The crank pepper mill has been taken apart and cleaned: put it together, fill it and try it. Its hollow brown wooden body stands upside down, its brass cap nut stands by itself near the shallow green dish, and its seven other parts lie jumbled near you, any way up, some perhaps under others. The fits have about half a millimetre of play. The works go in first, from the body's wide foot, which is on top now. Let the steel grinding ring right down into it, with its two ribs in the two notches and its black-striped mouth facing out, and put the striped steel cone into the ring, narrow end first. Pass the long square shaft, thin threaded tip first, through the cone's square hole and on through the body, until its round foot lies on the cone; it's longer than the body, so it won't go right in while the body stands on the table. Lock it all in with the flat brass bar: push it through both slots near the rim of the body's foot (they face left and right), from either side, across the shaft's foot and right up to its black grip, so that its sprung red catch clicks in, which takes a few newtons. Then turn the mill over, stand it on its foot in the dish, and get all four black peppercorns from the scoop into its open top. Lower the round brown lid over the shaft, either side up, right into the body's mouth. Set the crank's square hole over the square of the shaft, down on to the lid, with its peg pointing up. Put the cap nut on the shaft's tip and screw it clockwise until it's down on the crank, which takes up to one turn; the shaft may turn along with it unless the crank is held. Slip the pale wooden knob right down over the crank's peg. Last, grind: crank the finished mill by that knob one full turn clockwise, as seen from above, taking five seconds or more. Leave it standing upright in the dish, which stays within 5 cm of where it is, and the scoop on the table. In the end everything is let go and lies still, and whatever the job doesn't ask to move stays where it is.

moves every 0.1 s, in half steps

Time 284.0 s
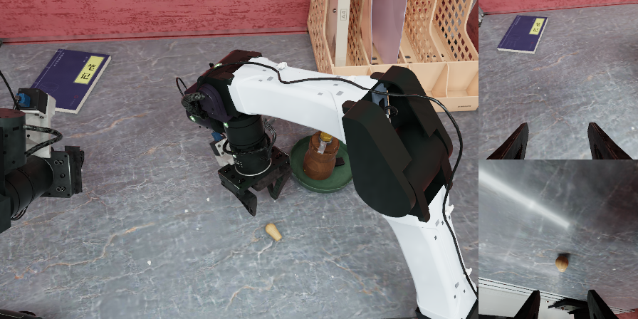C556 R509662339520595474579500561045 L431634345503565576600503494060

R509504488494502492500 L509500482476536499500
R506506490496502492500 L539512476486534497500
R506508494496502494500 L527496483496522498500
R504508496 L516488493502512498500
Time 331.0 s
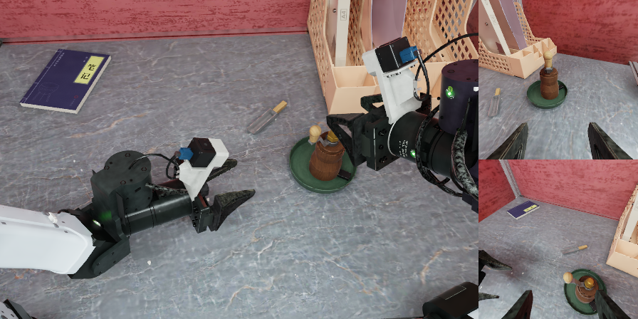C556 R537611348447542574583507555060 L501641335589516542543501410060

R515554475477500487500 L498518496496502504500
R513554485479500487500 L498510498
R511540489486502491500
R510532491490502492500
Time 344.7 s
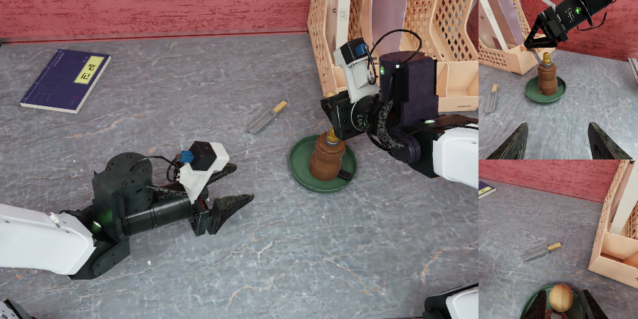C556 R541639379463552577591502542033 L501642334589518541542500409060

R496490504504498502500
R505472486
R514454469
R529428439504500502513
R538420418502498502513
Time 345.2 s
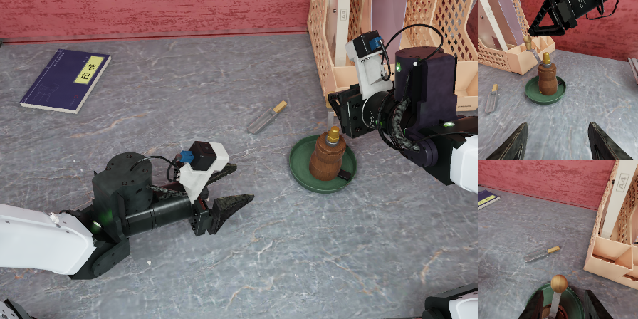C556 R544629374464547580591501541042 L501642334589518541542500409060

R545420398496496500521
R548426386490494498515
R528462417486494495509
R509498448484492495500
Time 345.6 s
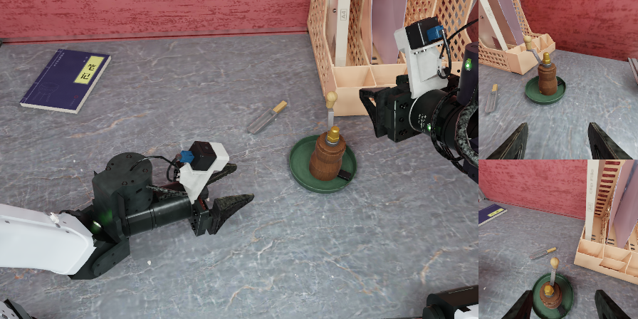C556 R552612361465542584592500539060 L501642334589518541542500409060

R495534476480492495500
R493538488482492497500
R492524492490492498500
R492510494496492498500
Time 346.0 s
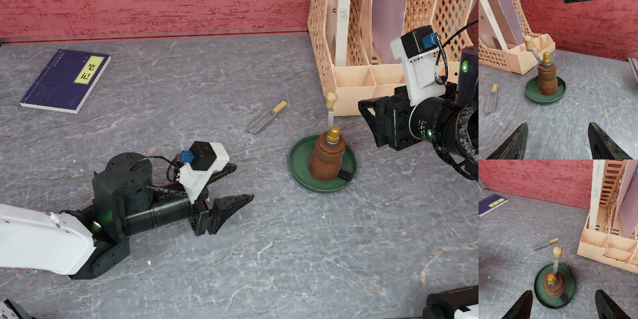C556 R551617359464549579591502540060 L501642334589518541542500409060

R494506496498494500500
R496504498
hold
hold
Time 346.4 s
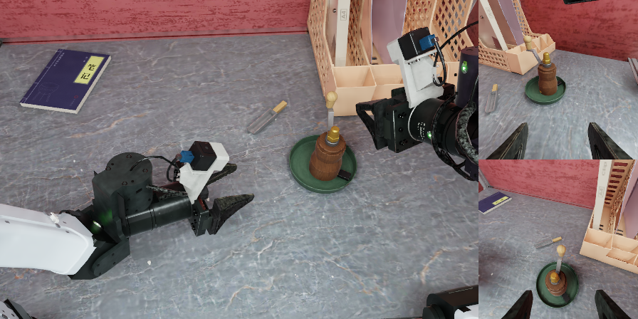C556 R550617359462550578590502543060 L501642334589518541542500409060

hold
hold
hold
hold
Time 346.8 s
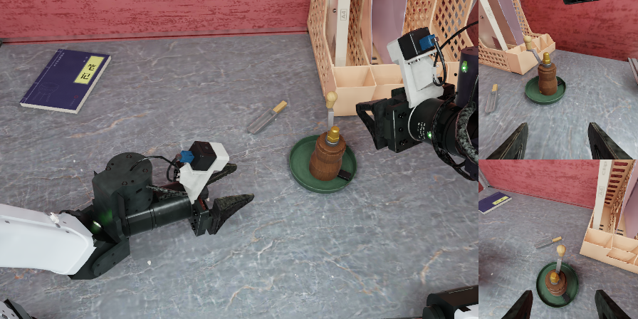C556 R550617359462550578590502543060 L501642334589518541542500409060

hold
hold
hold
hold
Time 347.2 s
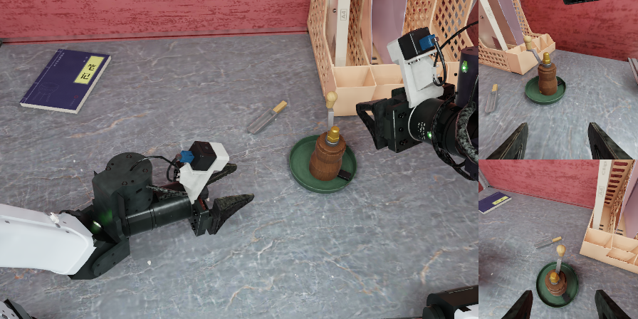C556 R551617359462550578590502543060 L501642334589518541542500409060

hold
hold
hold
hold
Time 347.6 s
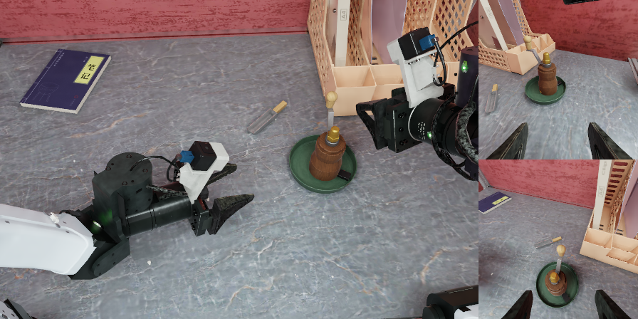C556 R551617359462550578590502543060 L501642334589518541542500409060

done
